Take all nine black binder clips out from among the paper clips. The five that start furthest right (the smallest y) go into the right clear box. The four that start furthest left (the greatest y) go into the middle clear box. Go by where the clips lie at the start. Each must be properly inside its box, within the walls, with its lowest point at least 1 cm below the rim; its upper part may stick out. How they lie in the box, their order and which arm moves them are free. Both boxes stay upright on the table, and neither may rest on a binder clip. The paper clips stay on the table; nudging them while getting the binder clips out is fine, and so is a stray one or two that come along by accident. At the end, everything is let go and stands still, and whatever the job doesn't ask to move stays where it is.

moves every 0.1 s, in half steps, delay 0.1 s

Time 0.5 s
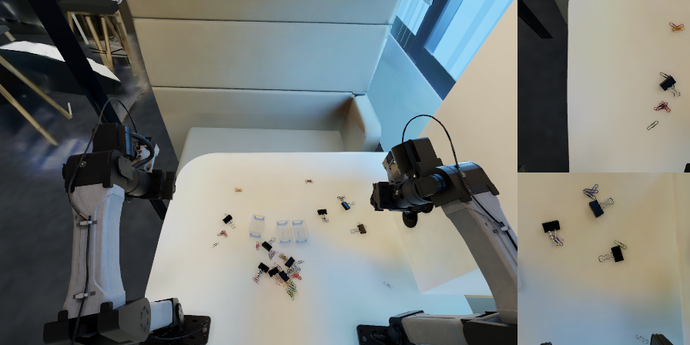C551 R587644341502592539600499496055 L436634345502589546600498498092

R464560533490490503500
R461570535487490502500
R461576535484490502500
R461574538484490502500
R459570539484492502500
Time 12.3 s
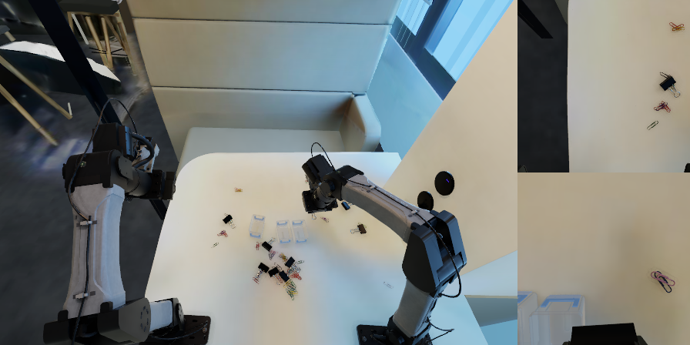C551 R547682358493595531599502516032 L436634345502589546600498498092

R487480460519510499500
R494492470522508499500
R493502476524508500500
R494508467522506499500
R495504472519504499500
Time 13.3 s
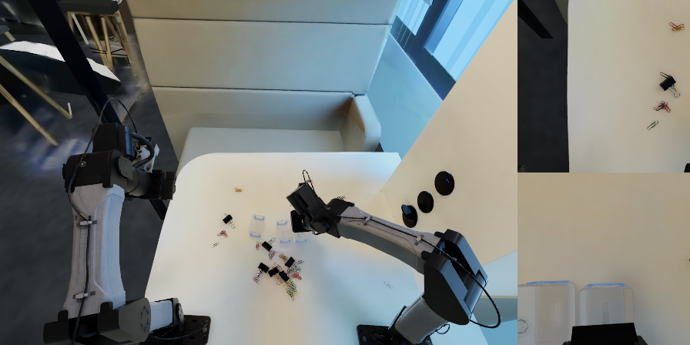C551 R539686350492586550599501513032 L436634345502589546600498498092

R513504491519502499500
R513500491514502500500
R514492492510502497500
R513488494509502499500
R510486493507502500500
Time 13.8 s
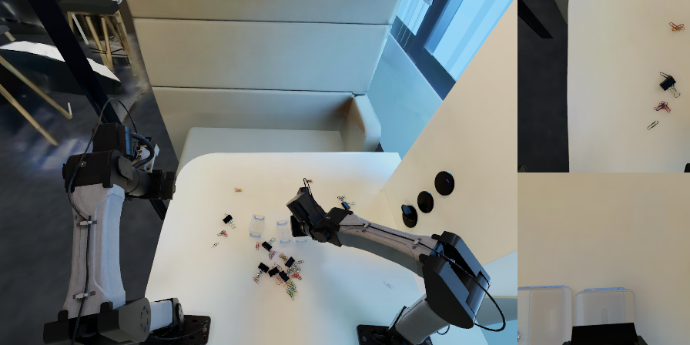C551 R540688350493584554599500512032 L436634345502589546600498498092

R509488491507500500500
R509488491507500500500
R507488495507500500500
R506494498
hold
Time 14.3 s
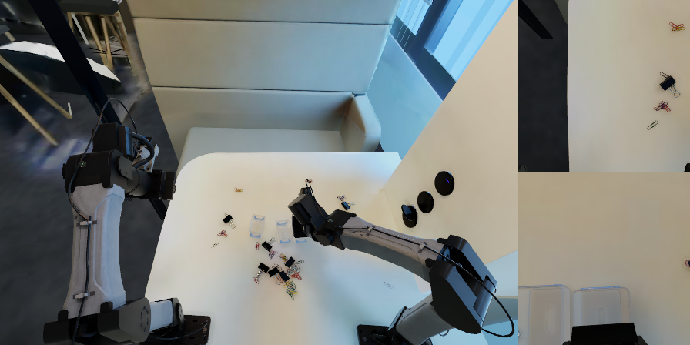C551 R540686349493582557599500512032 L436634345502589546600498498092

hold
hold
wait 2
R495512503498500501500
R493524505498502501500
R493532505
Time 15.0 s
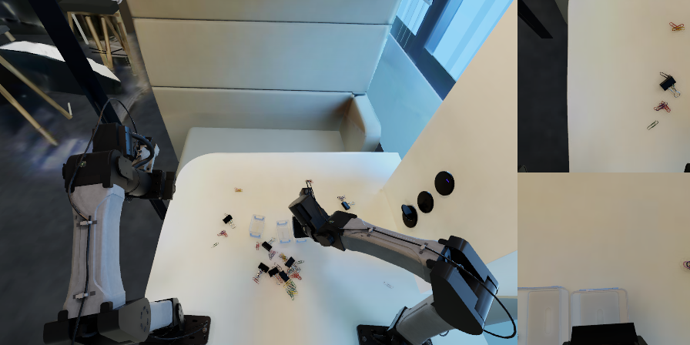C551 R540686350492580559599501512032 L436634345502589546600498498092

R498534501495502496500
R500532497494502495500
R500526497495502496500
R502524499495502496500
R502524499495502496500
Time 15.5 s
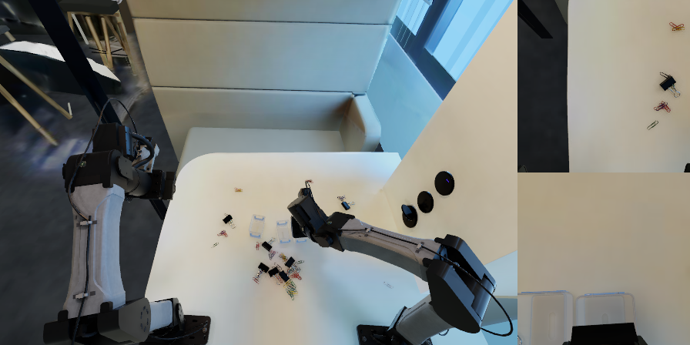C551 R539687350492580559599501512032 L436634345502589546600498498092

R502522499495502496500
R501524502
R501522504
R502520506
R503518505
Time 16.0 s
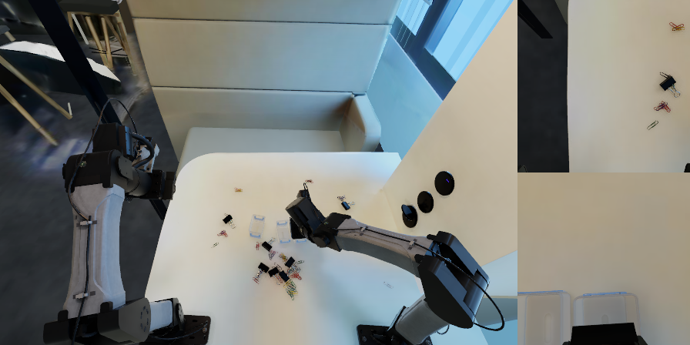C551 R539691350493581558599500512032 L436634345502589546600498498092

R503518505
R503520505
R503518505
R504514502
R504508502
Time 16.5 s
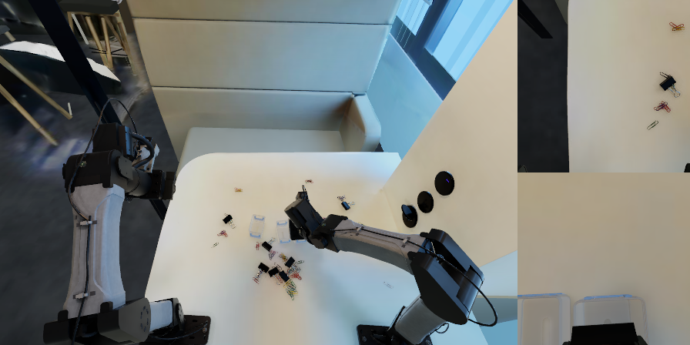C551 R539694350493581558599500512032 L436634345502589546600498498092

R504504502
R504504502
R504504502
R503504500
R503504500
hold
R500502500500500500514
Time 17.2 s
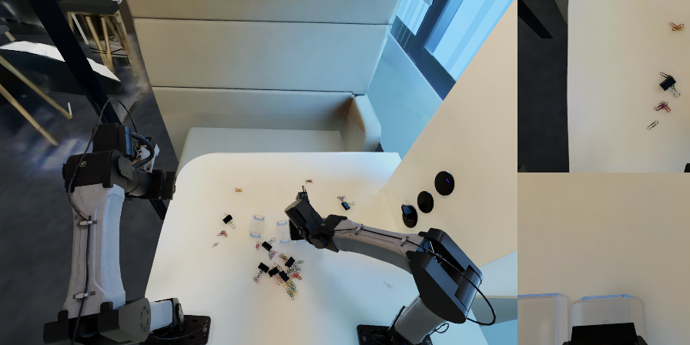C551 R539694351494582558599500511032 L436634345502589546600498498092

R500500500500500500513
R500500500498500501508
hold
hold
hold
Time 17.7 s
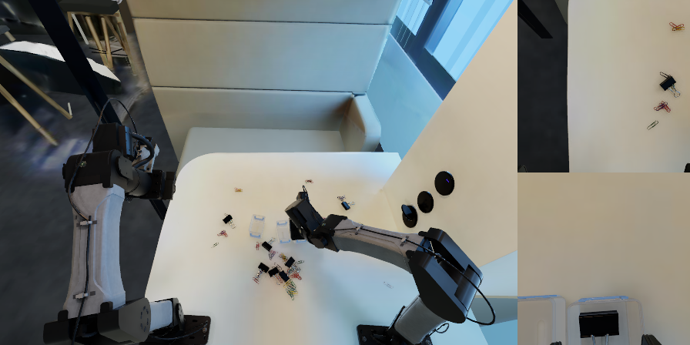C551 R539694351494582557599500511045 L436634345502589546600498498092

hold
hold
hold
hold
R498474511
R496448522
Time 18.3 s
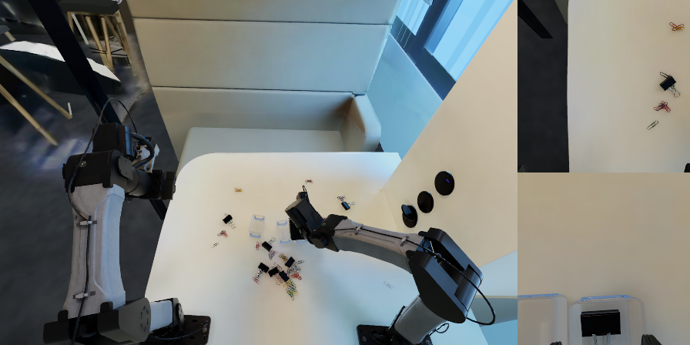C551 R540695350495583556599499511045 L436634345502589546600498498092

R508432539505510504500
R519430548509520506500
R543448543508534504509
R553454543511544505509
R558458550513552505500
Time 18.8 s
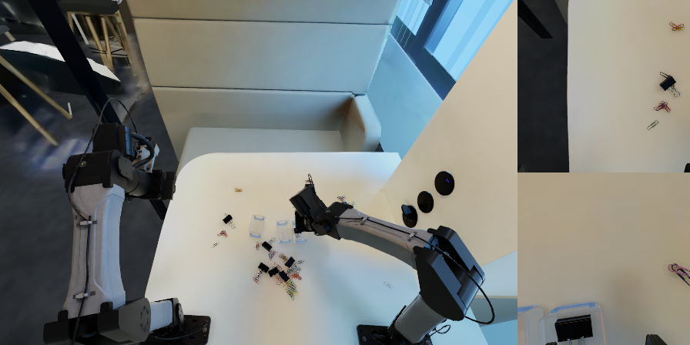C551 R547689355503585553600497499053 L436634345502589546600498498092

R562464549512554503500
R563472551512556503500
R565476550512556503500
R565478550514556502500
R566478551513556501500
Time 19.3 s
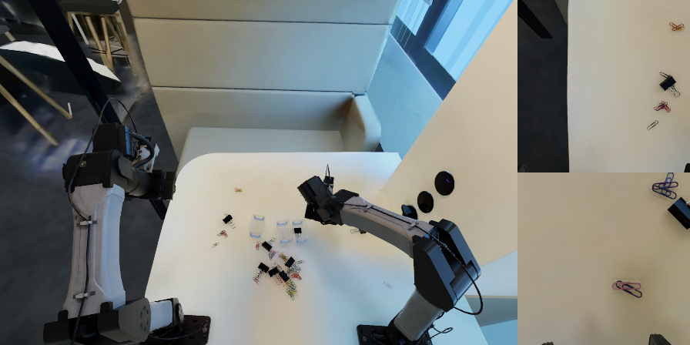C551 R560688361520585549594497466053 L436634345502589546600498498092

R566480551514556500500
R564482552514556500500
R565488550514556500500
R564490548514556500500
R564496548516556498500
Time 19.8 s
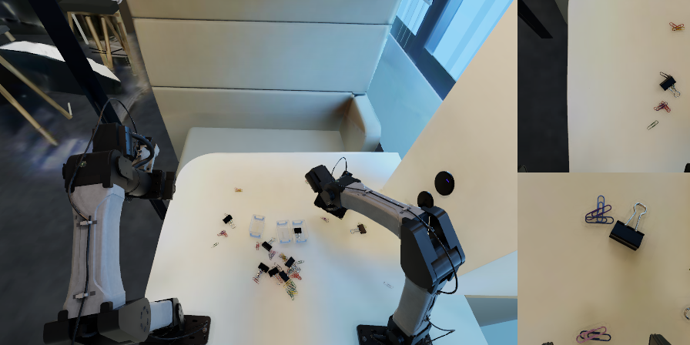C551 R574690368537585539577495437053 L436634345502589546600498498092

R558500547516554498500
R541494537515540497500
R531498530515534497500
R524500527515532497500
R524504527512530496500
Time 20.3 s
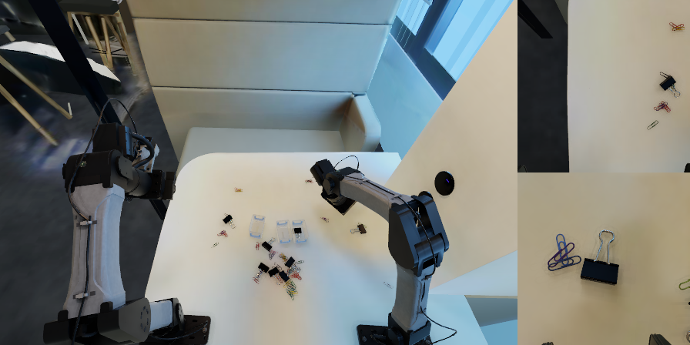C551 R581694373546584530559497419053 L436634345502589546600498498092

R525504524511528495500
R518494522512520496500
R511490519512518496500
R508492519511516495500
R507498520511518495500
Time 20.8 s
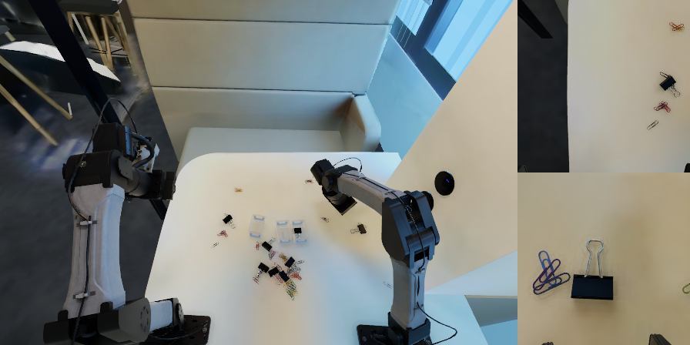C551 R584697374549584524549497413053 L436634345502589546600498498092

R509502516511518495500
R509500516511518495500
R509492516511514495500
R507488517511510495500
R507484517511506495500
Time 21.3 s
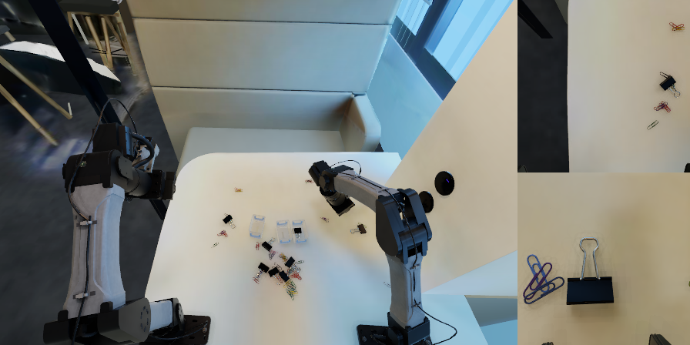C551 R584701374551584521542497409053 L436634345502589546600498498092

R507482517510506493500
R507482517508504494500
R507482517508504494500
R506486513507502495500
R505492507504502495500
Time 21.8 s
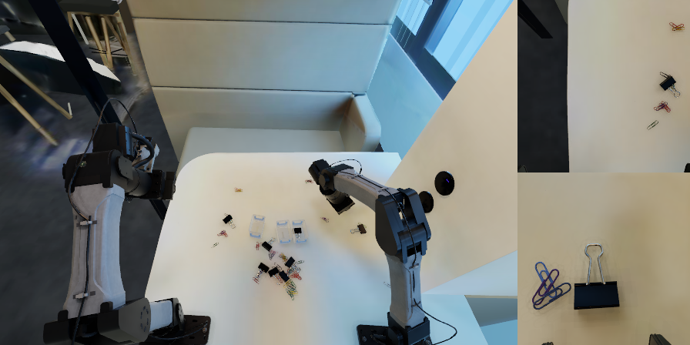C551 R585699376552582522540499408053 L436634345502589546600498498092

R502496503
hold
hold
hold
hold
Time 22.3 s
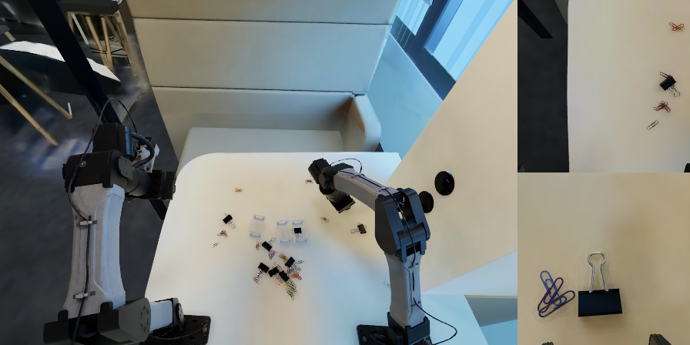C551 R585698376554581523540499408053 L436634345502589546600498498092

R506516501
R511528502
R514532500
R519538492494496499500
R517540490492496499500
R516538488490496497500
R513534491492496499500
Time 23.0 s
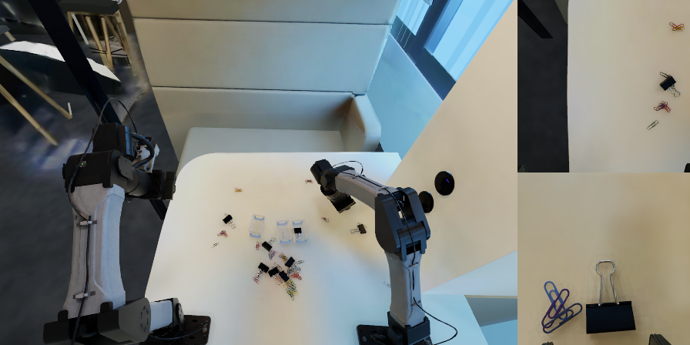C551 R587702379553581525539502408053 L436634345502589546600498498092

R512534489492496499500
R511528487492496499500
R511530487492496499500
R509532489492496499500
R508528487492496499500
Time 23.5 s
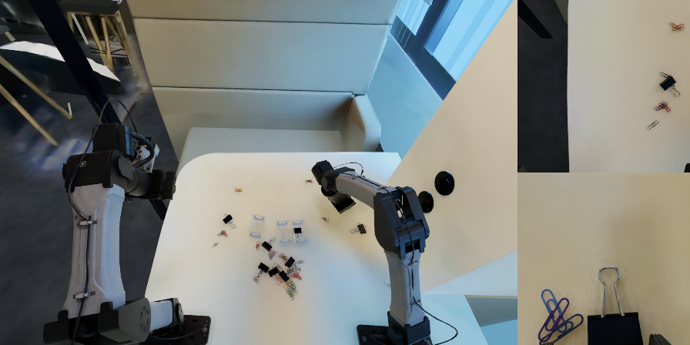C551 R588705380553581525539503408053 L436634345502589546600498498092

R507526485492496499500
R507520485492496499500
R507518485492496499500
R507518485493498500500
R507518485493498500500
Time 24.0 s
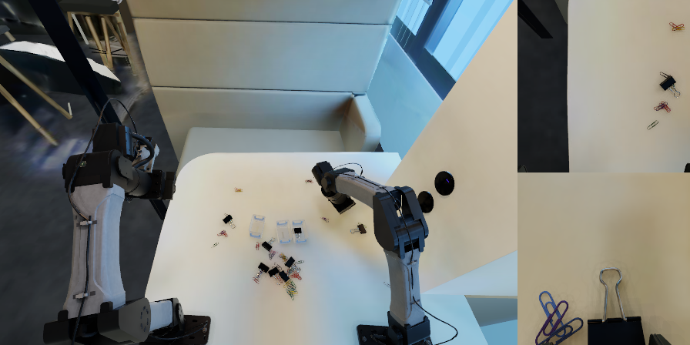C551 R589706379554581524540501408053 L436634345502589546600498498092

R503514488494498499500
R500510493
R498506497
R496504498
R496502498
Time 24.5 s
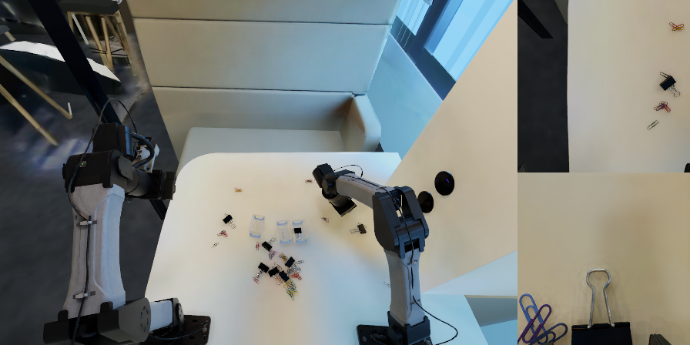C551 R590708378554581523541498409053 L436634345502589546600498498092

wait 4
R497502500500500503473
R497502500500500503473
R497500500500500500488
R498500501500500500495
R500500500500500500495
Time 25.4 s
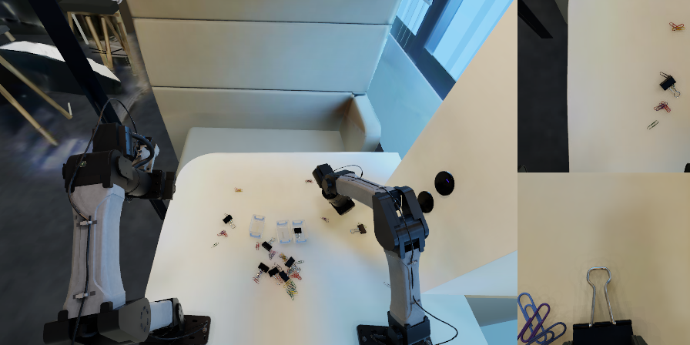C551 R590708378554581523541498409032 L436634345502589546600498498092

R500500500500500500495
R500500500500500500505
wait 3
R497474510
R494446519
R482426516502490506500
R467412512506480513500
R456410490500468517500
R445400478500460520500
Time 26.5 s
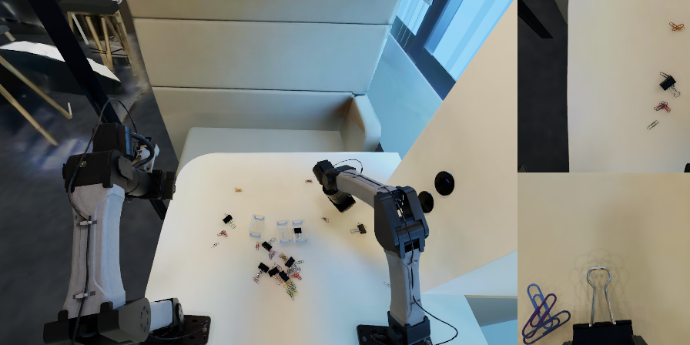C551 R588703377551583521545495411032 L436634345502589546600498498092

R437406466495454521500
R437422459492452520500
R436436455490452520500
R434440452487452519500
R431442451487450519500
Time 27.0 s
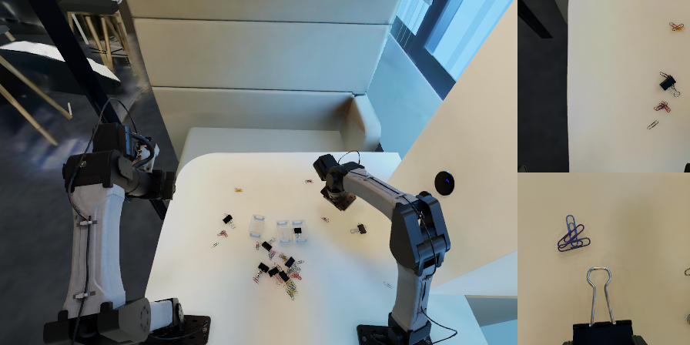C551 R576690370532591526569497428032 L436634345502589546600498498092

R429442452488450518500
R428444451487450516500
R427446449487452516500
R426446452488452518500
R423440457490452520500
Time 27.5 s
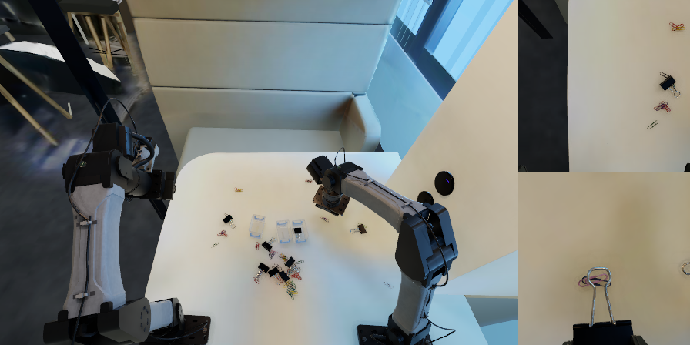C551 R563687359518597519588493453032 L436634345502589546600498498092

R421436461491452519500
R417434463492452520500
R417444463491452519500
R423454464490454517500
R439464477495466513500
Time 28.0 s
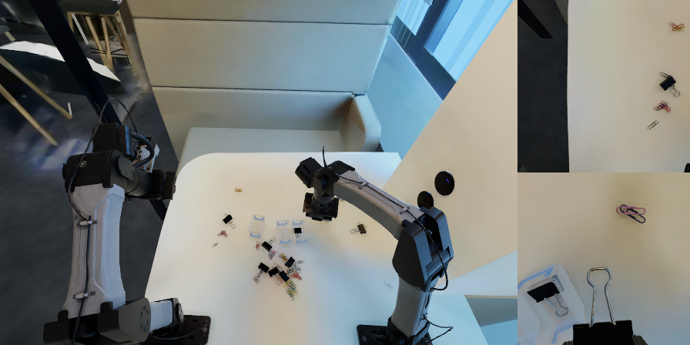C551 R550681349506599509598495481032 L436634345502589546600498498092

R450484482494470512500
R457498484493474507500
R461502483492476506500
R462496485493478507500
R470488492499482508500
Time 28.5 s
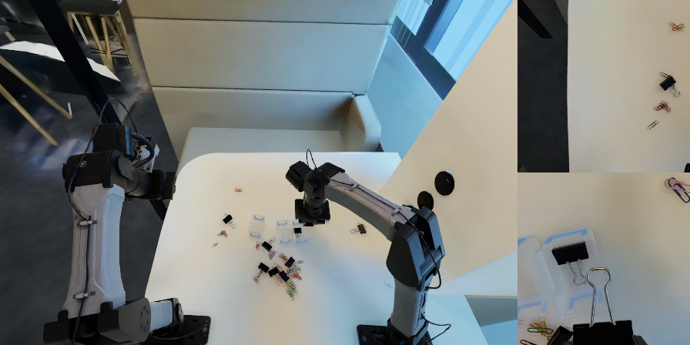C551 R544684345504600503600496497032 L436634345502589546600498498092

R474488499499484508500
R481492501497486507500
R482496503497486507500
R482498503497484507500
R483496504499484506500
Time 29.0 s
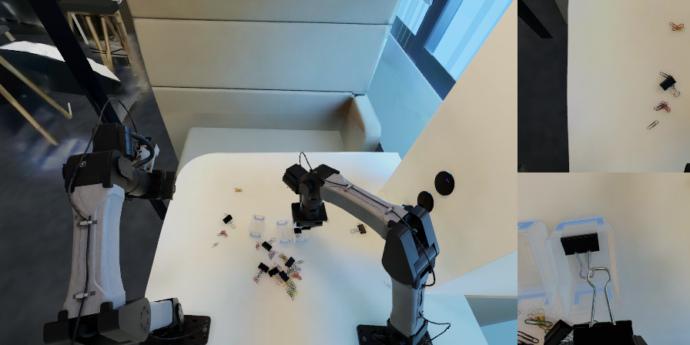C551 R542686344503600499600497505032 L436634345502589546600498498092

R485492503499488506500
R486488505502492506500
R486484505503494508500
R486482505503496508500
R487482506503498505500
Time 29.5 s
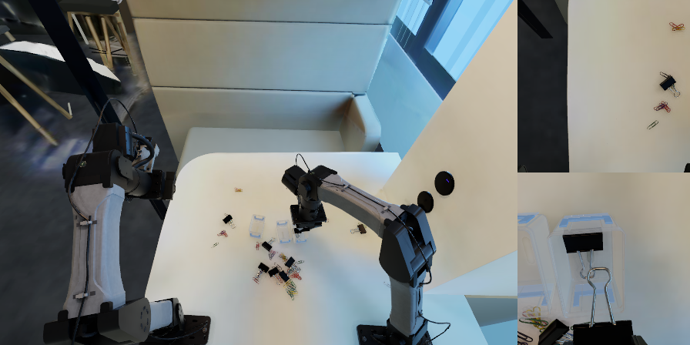C551 R542688343503600497600497509032 L436634345502589546600498498092

R489482505503498505500
R489482505503498505500
R492488503
R494490502
R497494500
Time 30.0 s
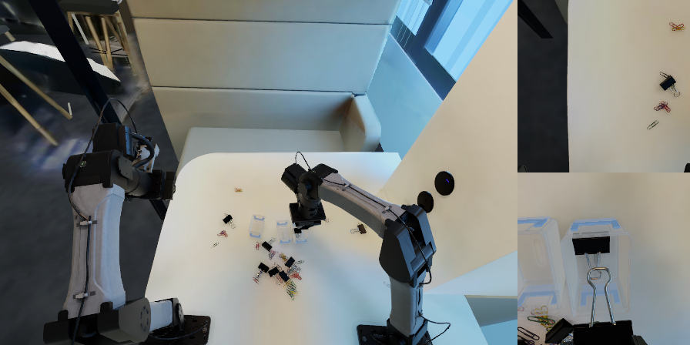C551 R541686345501600498599499510032 L436634345502589546600498498092

R499496498
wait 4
R503512498
R505524497
R509528491
R511532487
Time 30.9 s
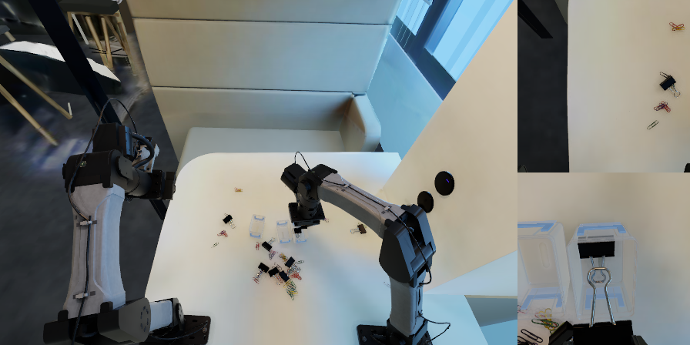C551 R540688345500600499599500510032 L436634345502589546600498498092

R509528491
R507526493
R507526493
R507526493
R507528493
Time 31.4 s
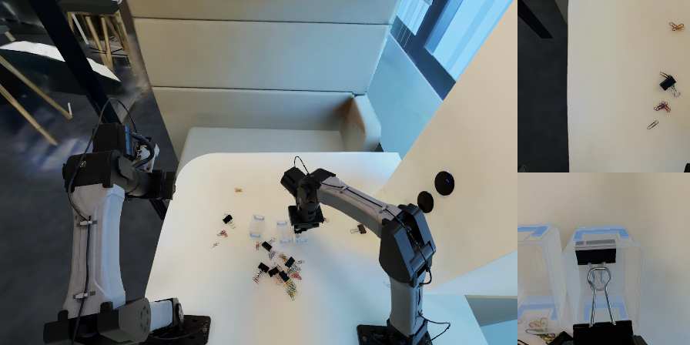C551 R540691345500600500599500510032 L436634345502589546600498498092

R507532493
R509530491
R510526490
R509524489
R510524490
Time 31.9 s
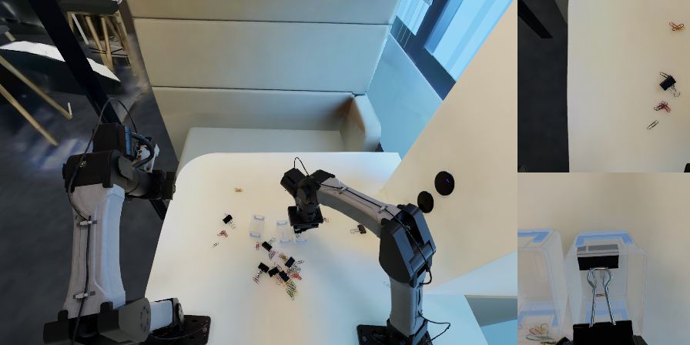C551 R540692345499600500599501510032 L436634345502589546600498498092

R507524490
R509524491
R507518493
R504514495
R503510498
R502506499
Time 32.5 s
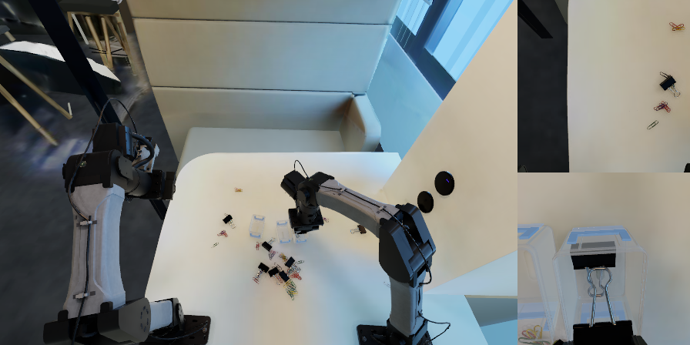C551 R541694344501600498599500510032 L436634345502589546600498498092

hold
hold
R500500500500500500514
R500500500500500500514
R500500500500500500508
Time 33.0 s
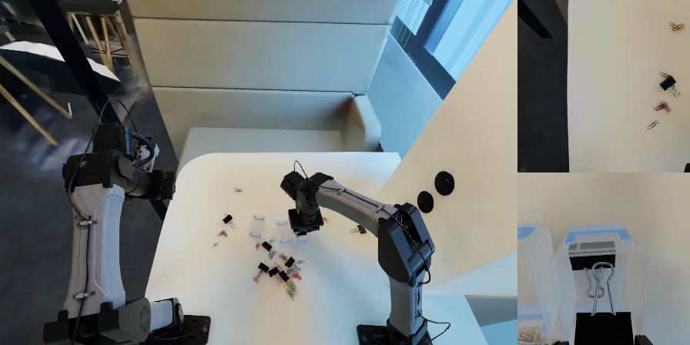C551 R541695344501600498599499510041 L436634345502589546600498498092

hold
hold
hold
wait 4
R500476510
R498450518
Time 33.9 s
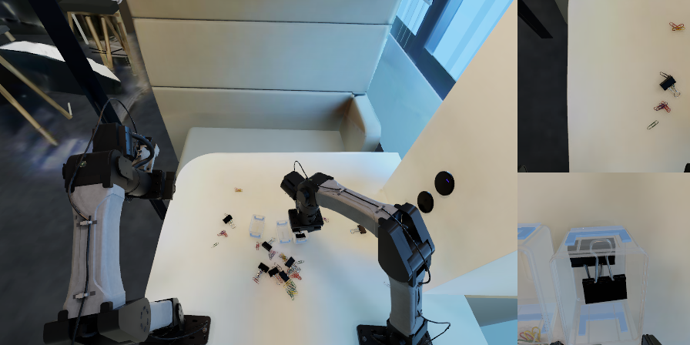C551 R541695344501600497599499511045 L436634345502589546600498498092

R513442525504490502500
R527444527507478507500
R551456523506466505509
R561454520507456507509
R565454512507450507500
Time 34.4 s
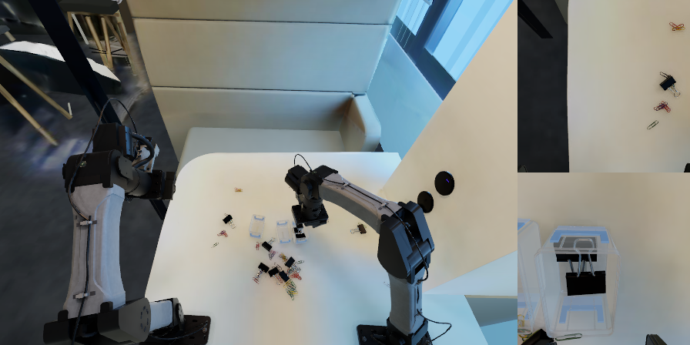C551 R547690346502600496597499524053 L436634345502589546600498498092

R566458510506446505500
R566464510506444505500
R566470510505442504500
R566472507505442504500
R566472510508442504500
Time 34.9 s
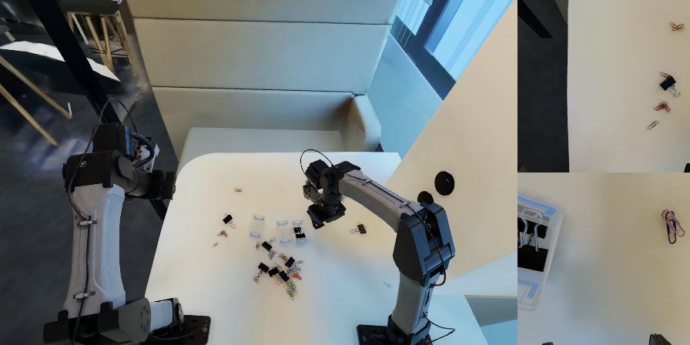C551 R559688348502600495587501550053 L436634345502589546600498498092

R566474510508442504500
R565474512508442504500
R567476511508442504500
R567478511508442504500
R567480511508442504500
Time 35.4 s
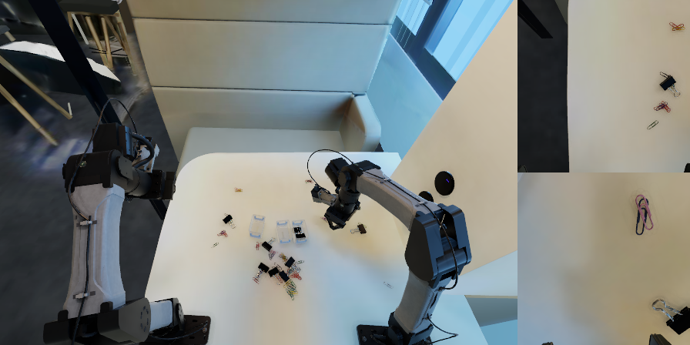C551 R573688349502600494563504578053 L436634345502589546600498498092

R564482511510442503500
R564484511510442503500
R564484511507440503500
R564486511507440503500
R564492511508442501500
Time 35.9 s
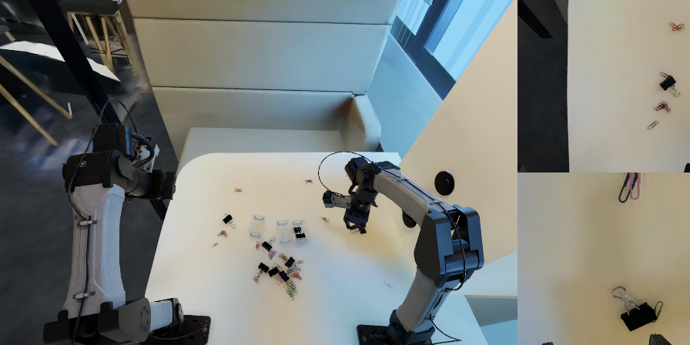C551 R586690352501600495534505594053 L436634345502589546600498498092

R563498509508442501500
R559500507507444503500
R543494506506456501500
R532500504506460501500
R527508503506464501500
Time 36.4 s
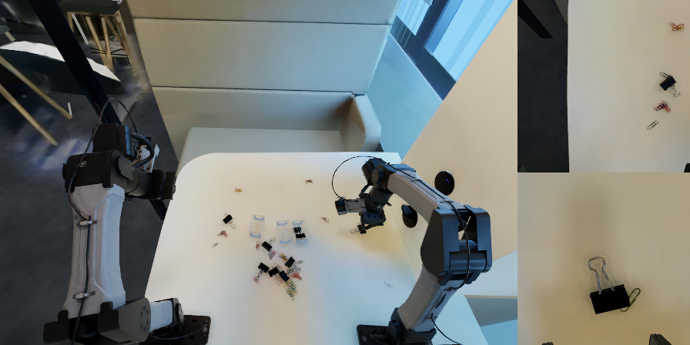C551 R595693353500600497504503600053 L436634345502589546600498498092

R528512502503468500500
R526508501503474500500
R518508502503480500500
R513512498500482500500
R510514497500484500500
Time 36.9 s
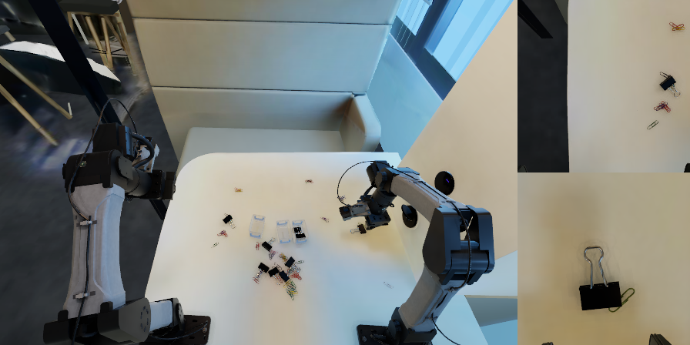C551 R598696354500600498488502599053 L436634345502589546600498498092

R510516497500486500500
R512518496497486500500
R512512496497490500500
R510506497
R509502499
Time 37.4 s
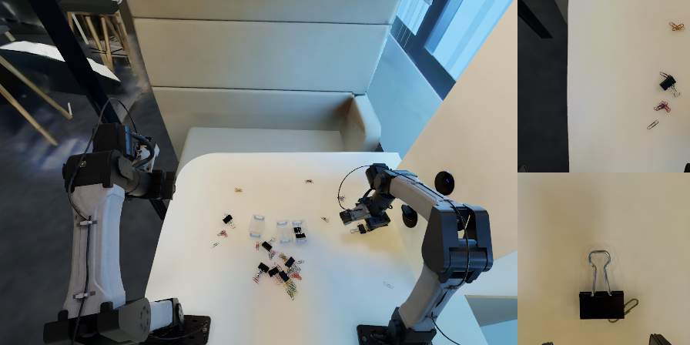C551 R598698354500600498479502598053 L436634345502589546600498498092

R509500499
R509500499
R509500499
R504500499
hold
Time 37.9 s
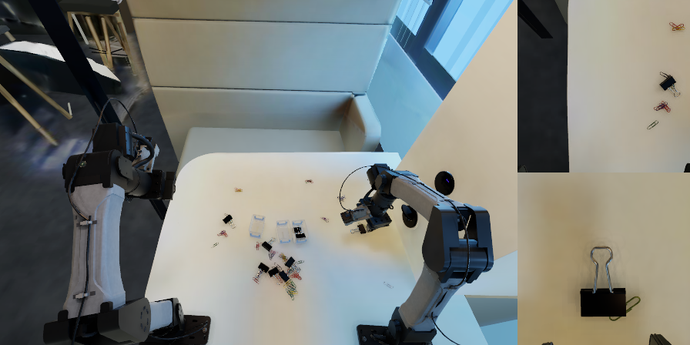C551 R599699354500600498479502598053 L436634345502589546600498498092

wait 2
R503514498
R505526497
R505526497500502500500
R503524498
R503520500
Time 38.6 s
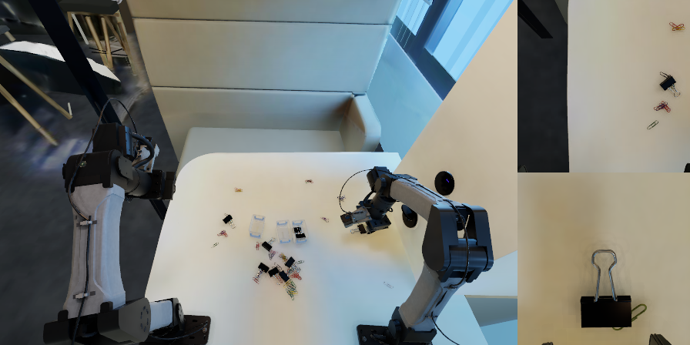C551 R600702354500600499479501598053 L436634345502589546600498498092

R501520502
R501520502
R500516500
R500516500500502500500
R501516502
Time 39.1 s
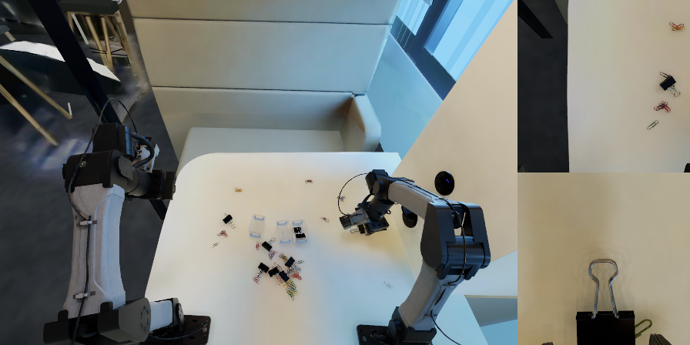C551 R600706354500600499480501598053 L436634345502589546600498498092

R501512502
R500508500
hold
hold
hold
R500502500500502500473
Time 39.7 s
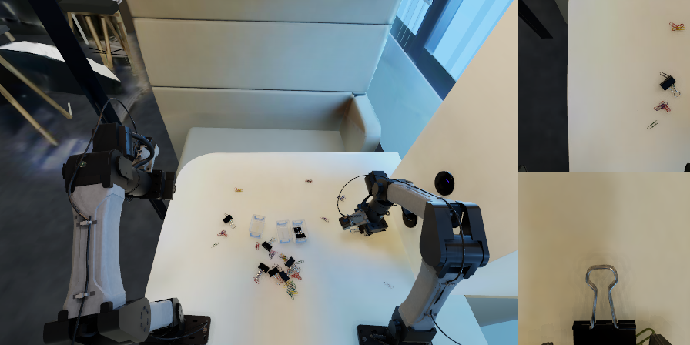C551 R600707354500600499480501598053 L436634345502589546600498498092

R500502500500502500473
R500502500500502500487
R500500500500502500495
R500500500500502500495
R500500500500502500495
